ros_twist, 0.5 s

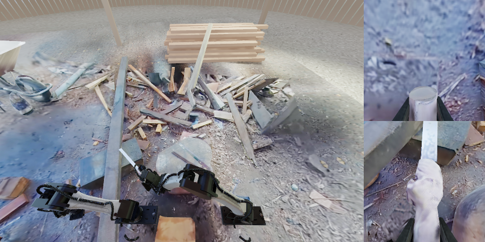R 199 269 238, 38 58 -72, 78 -62 -9, 30. L 39 704 73, -2 21 -98, 97 26 4, 29. Camera -107 22 1157, 66 2 -75, 1 -100 -2

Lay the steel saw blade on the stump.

right_twist: {linear: {x: 0.024, y: -0.108, z: 0.036}, angular: {x: -0.06, y: 0.02, z: 0.07}}
right_gripper: {position: 0.000}
left_twist: {linear: {x: -0.004, y: 0.022, z: 0.028}, angular: {x: 0.09, y: 0.03, z: 0.00}}
left_gripper: {position: 0.000}
